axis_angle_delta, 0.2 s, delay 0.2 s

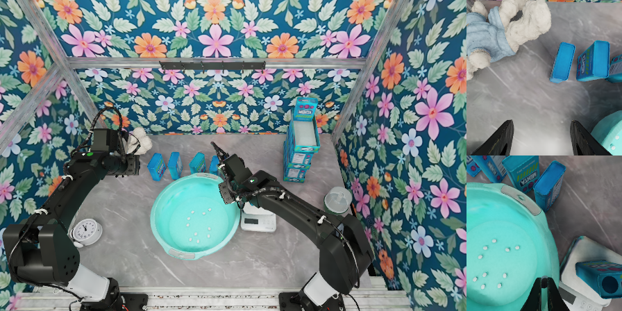R 329 -56 176, 51 24 -83, 42 -91 -1, 7. L 414 306 196, 57 1 -82, 1 -100 -1, 59. Camera -112 -61 905, 63 -1 -78, -1 -100 0

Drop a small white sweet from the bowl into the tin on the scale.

right position: 0.9 -5.6 1.6; rotation: 0.15 -0.97 0.19 2.4; gripper: 0.1
left position: 0.0 0.0 0.0; gripper: 6.0
